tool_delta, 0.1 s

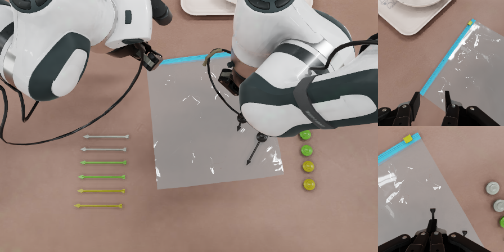R 103 820 362, 4 100 0, 93 -3 -37, 2. L -98 757 442, 31 91 27, 67 0 -74, 40. Camera 865, -2 94 35, 100 2 0

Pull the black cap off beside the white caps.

R528527485504498514498 L522536515501506499499
